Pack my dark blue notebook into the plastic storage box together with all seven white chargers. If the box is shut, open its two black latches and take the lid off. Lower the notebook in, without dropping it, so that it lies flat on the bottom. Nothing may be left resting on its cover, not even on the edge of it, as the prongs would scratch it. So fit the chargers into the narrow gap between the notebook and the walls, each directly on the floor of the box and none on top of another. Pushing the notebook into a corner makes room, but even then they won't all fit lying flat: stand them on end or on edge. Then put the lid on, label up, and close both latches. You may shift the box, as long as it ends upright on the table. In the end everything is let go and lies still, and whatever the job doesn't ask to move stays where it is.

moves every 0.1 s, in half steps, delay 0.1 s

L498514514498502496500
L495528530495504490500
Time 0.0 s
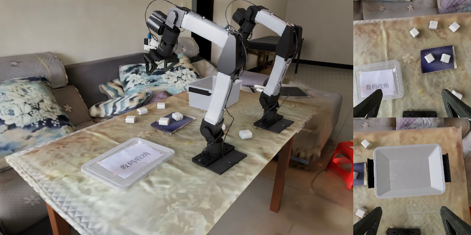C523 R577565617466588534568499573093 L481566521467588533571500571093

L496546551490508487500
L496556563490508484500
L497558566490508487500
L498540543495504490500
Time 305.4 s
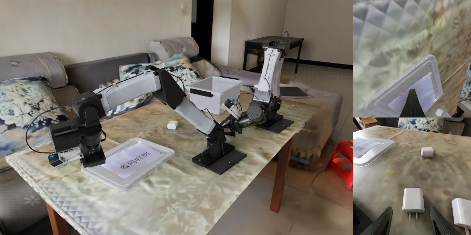C523 R547628516412542521525503597060 L431622434475587543457450575000

R486530504505502497500
R491530508507500495500
R490528505507498495500
R491530508507498495500
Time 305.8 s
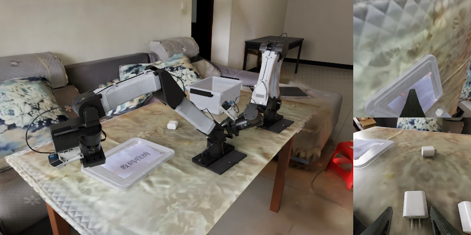C523 R544631516412541522526504596060 L431622434475587543457450575000

R494532510508498494500
R495532512508498494500
R495532512508498494500
R498532514509498492500
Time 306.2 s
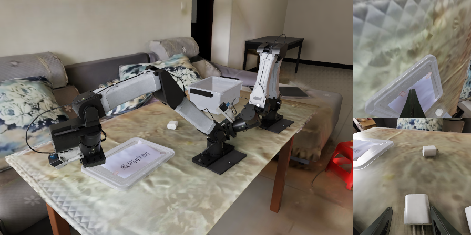C523 R541633516412541522527505596060 L431622434475587543457450575000

R501532514509498492500
R501528511508498494500
R504526511508498494500
R507524511508498494500
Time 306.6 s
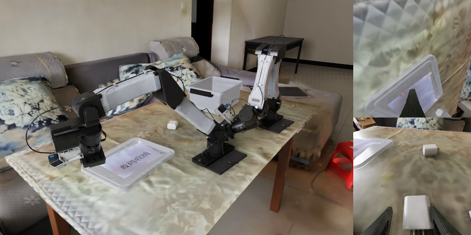C523 R540634517412541523526504596060 L431622434475587543457450575000

R507522511508498494500
R507520511508498494500
R507520511508498494500
R507520511508498494500
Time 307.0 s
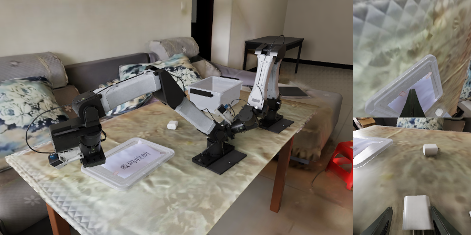C523 R540635517412541522526503596060 L431622434475587543457450575000

R507520511507498495500
R507520511507498495500
R508522512508498494500
R510524513508500494500
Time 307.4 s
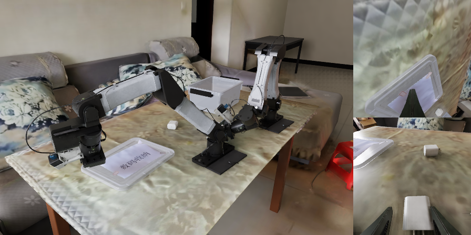C523 R540634516411541522526504597060 L431622434475587543457450575000

R510524513506500492500
R510522513506500492500
R510522513506500492500
R508520512505500494500
R507518511505500494500
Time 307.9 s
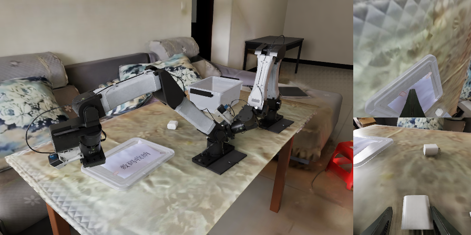C523 R540635517412541522526503597060 L431622434475587543457450575000

R507518511505500494500
R508526515506498492500
R511530518506498492500
R513534522509498492500
R516534521512498489500
R516532521512498489500
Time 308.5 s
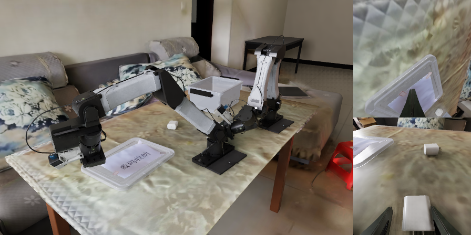C523 R540635517412542522525503597060 L431622434475587543457450575000

R513520516508500494500
R507512511505500497500
R507512511505500497500
R508512512505500497500
R508512512505500497500
R508512512505500497500
R508512512505500497500
R508512512505500497500
R508512512505500497500
R507512511505500497500
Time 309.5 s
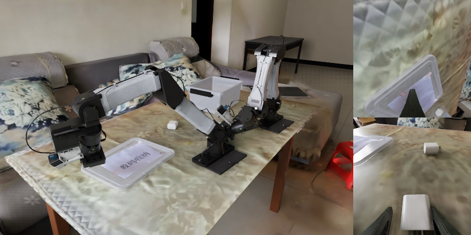C523 R541636517412542522525502597060 L431622434475587543457450575000

R505508507
R503506505
R503506505
R503506505
R503506505
R503506505
R502506504
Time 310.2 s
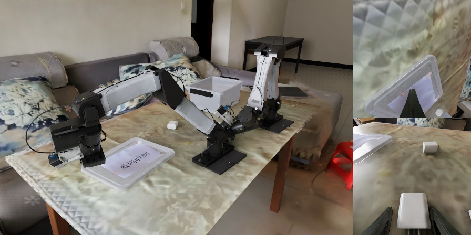C523 R541636518412543522525501597060 L431622434475587543457450575000

R502504501
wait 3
R500502500501500498491
R500502500501500498491
R500502500500500500482
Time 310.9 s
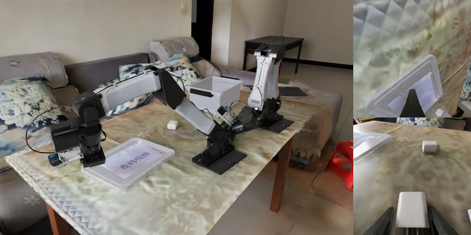C523 R541637518413543523525500597052 L431622434475587543457450575000

R498500499500500500482
R500500500500500500482
R498500499500500500482
R498500499500500500491
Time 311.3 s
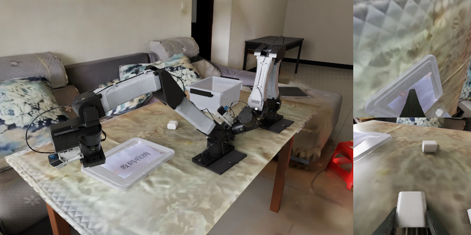C523 R541637518413543523525500597042 L431622434475587543457450575000

R498500499500500500491
R498500499500500500491
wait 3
R497490497
R497480495497500503490
R494452492
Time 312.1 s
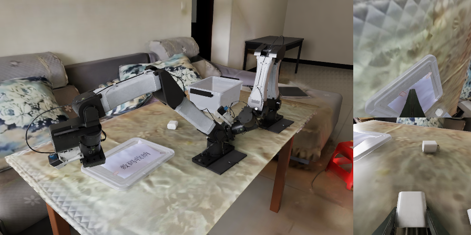C523 R541637518413543523525499597042 L431622434475587543457450575000

R492426488493500505490
R487394484488500508490
R481372479482502511490
R474352488481504507490
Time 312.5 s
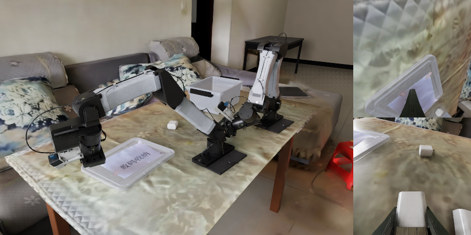C523 R542628520414545525525494597042 L431622434475587543457450575000

R466344500479508503490
R453344518470516498490
R445350527465520494490
R444378541462526489490
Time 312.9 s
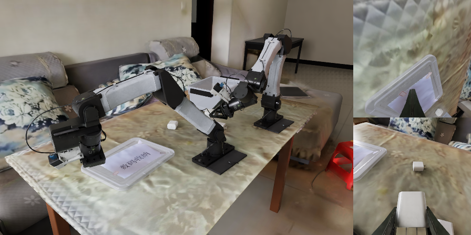C523 R537608526421552533533492594042 L431622434475587543457450575000

R445400545459528486490
R453420549456530486490
R458436549456530486490
R471460525465520491490
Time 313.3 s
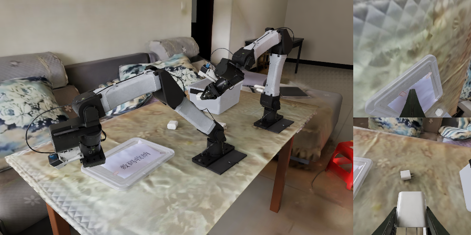C523 R530595538435566539550498587042 L431622434475587543457450575000

R475468526465522491490
R480466538465526489490
R479460553462534489490
R479458556460536492490
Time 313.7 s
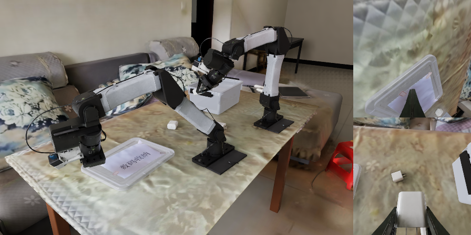C523 R527592548450577539562501578042 L431622434475587543457450575000

R486462551460536492490
R491466550460536492490
R497468547460538495490
R498470546459538496490
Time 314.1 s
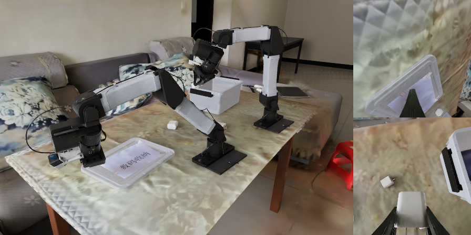C523 R527589560467587536578504563042 L431622434475587543457450575000

R502470544460538497490
R505470541460538497490
R509470539462540499490
R510472538462540499490
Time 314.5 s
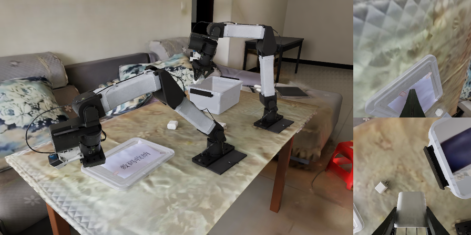C523 R530586571481595526590506544042 L431622434475587543457450575000

R511472536462542502490
R513474534464542506490
R518472531464542511490
R522468529464542517490
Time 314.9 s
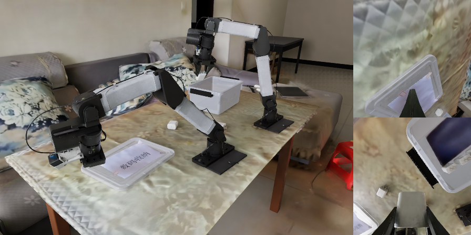C523 R534584580488598514597508522042 L431622434475587543457450575000

R526470528465542520490
R530468523466542521490
R526468504474528518490
R528470498476526516490
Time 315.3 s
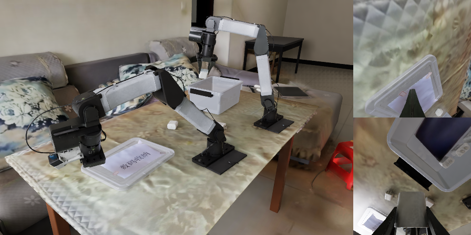C523 R538583588486599503599514498042 L431622434475587543457450575000

R525474498476526516490
R528474501477526515490
R523474498483520514490
R518474492485516514490
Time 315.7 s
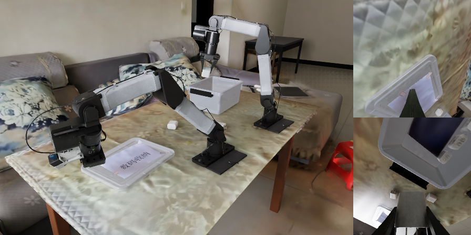C523 R541582591483599497598516486042 L431622434475587543457450575000

R518476492484516513490
R518478494485518511490
R518478494485518511490
R519478493485518511490
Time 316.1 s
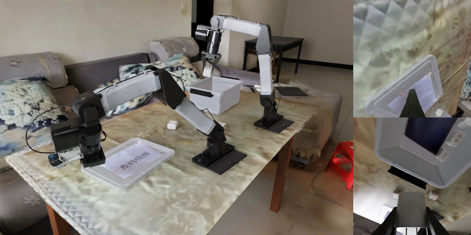C523 R543583593481598492596517478042 L431622434475587543457450575000

R518476492487516512490
R513476488490512512490
R510476482492506509490
R507476482495504509490
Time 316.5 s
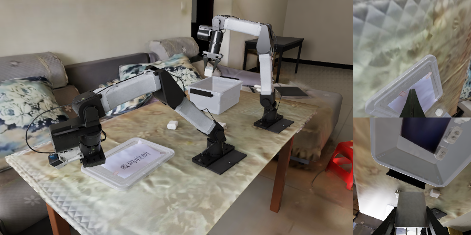C523 R544582594480597490595517472042 L431622434475587543457450575000

R506476484497504510490
R505476485497504510490
R506478484495504509490
R507476485496504507490
R507478485496504507490
R506476487498504509490
R506476487498504509490
R506476487498504509490
R506476487498504509490
R506476487498504509490
R517482496487516510490
R528486508477530509490
R534504513468536504490
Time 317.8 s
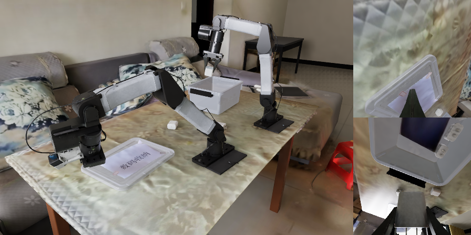C523 R546582595477596487592517465042 L431622434475587543457450575000

R529522512463536500490
R521540503458532493490
R517556499457530489490
R506574492460522485490
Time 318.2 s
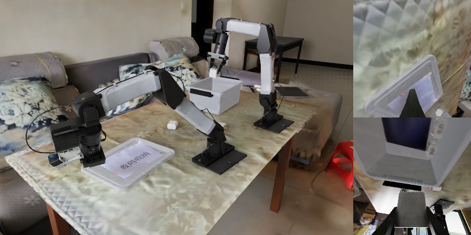C523 R552587599478594475585506447042 L431622434475587543457450575000

R501586490465516483490
R495568490474512488490
R492562488483508496490
R492562482489506501490
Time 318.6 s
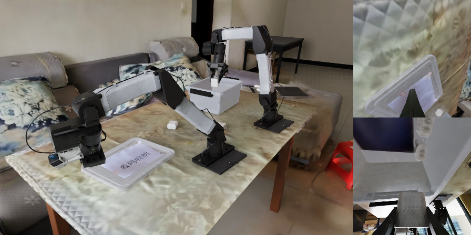C523 R553600598484592463581491443042 L431622434475587543457450575000

R493562478492506501490
R494554476493506502490
R494530479495504503490
R493520478495502503490
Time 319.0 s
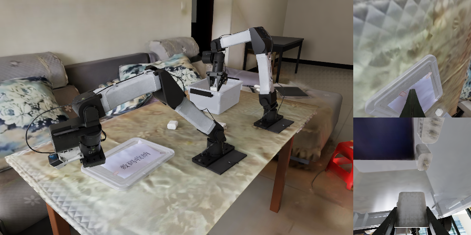C523 R554611597485591461580488441042 L431622434475587543457450575000

R490516481
R492512482
R493510484
R490510487
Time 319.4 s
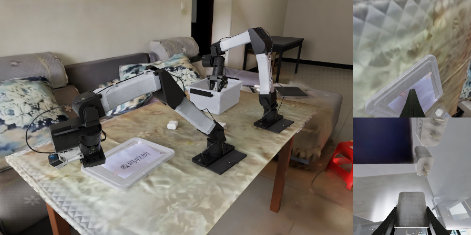C523 R554615596485591461580488441042 L431622434475587543457450575000

R490510487
R490508487
R490508487
R490512487
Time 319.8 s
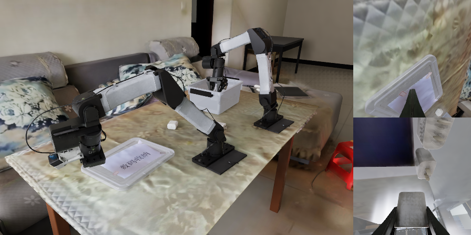C523 R553617597484591462580489441042 L431622434475587543457450575000

R492512485
R492508485
R492504485
R490502487
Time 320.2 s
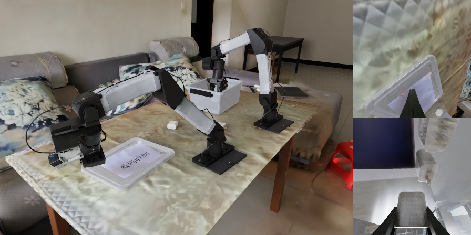C523 R553619596484591462580489441042 L431622434475587543457450575000

R490502487494502500490
R490502487
R490502487
R491502489
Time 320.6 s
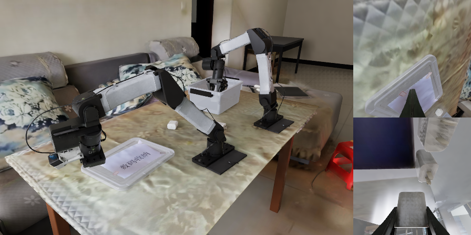C523 R553619596484591462580489440042 L431622434475587543457450575000

R492502488
R491502489
R491502489
R491502489
R491502489
R491502489
R492502491
R495502493
R497502495
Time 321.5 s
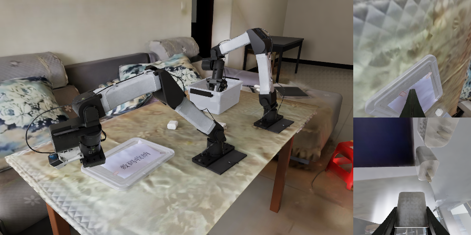C523 R553619595484590460579488440042 L431622434475587543457450575000

hold
hold
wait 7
R500506500
R498510499
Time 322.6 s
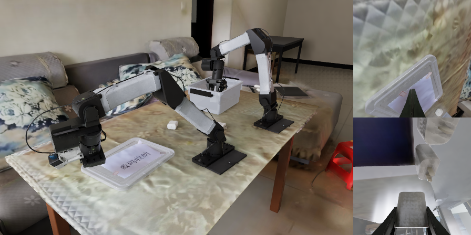C523 R552619595483590460579488440042 L431622433475587543457450575000

R497520495
R495528493
R497532492
R498532490
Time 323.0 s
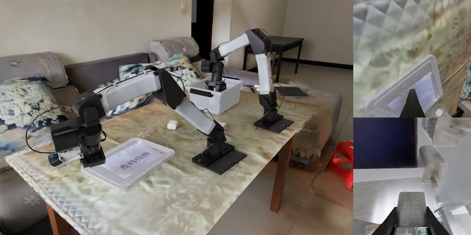C523 R551623594483590460580489441042 L431622433475587543457450575000

R498530490
R497530492
R500526494
R501524496
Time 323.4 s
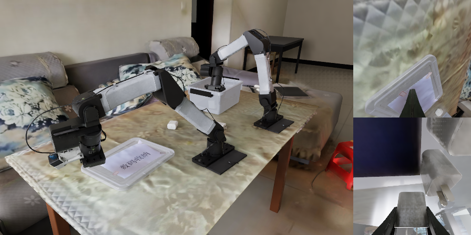C523 R551628593483590461579489440042 L431622433475587543457450575000

R503522497
R501520498
R501516498
R503514500
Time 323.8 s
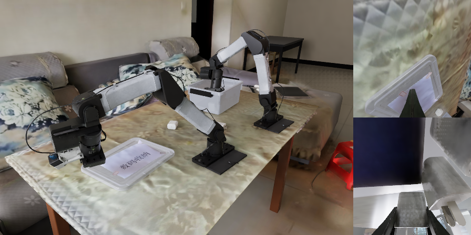C523 R551632593483590461579488440042 L431622433475587543457450575000

R503514500
R503512500
R503510500
R503508500
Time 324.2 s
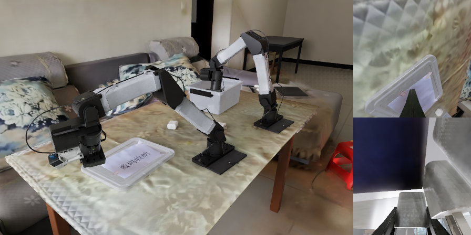C523 R551633593483590461579489440042 L431622433475587543457450575000

R503508500
R503506500
R504506501
R503504500
R503504500
R502504501
R502504501
R502504501
R502504501
R503504500
R502504501
R502504501
R502504501
R502504501
R503504500
R503504500
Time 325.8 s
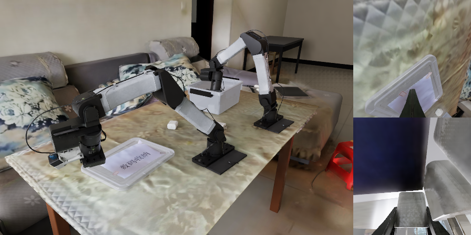C523 R551633593483590460579488440042 L431622433475587543457450575000

R502504501
R503504500
R503504500500498500514
R503504500500498500510
